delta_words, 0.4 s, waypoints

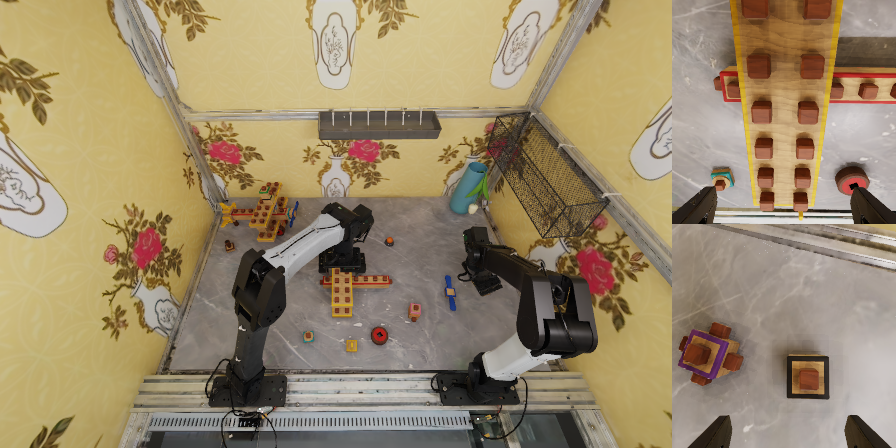R 460 811 442, 45 87 19, 29 6 -96, 64. L 6 731 426, 0 100 -1, 100 0 0, 79. Camera 882, -1 76 65, 100 2 0

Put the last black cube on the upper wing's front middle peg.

R right 7 down 6 near 12 tipnear 3 cw 1 tipright 2 close 1 L right 0 tipaway 0 close 1
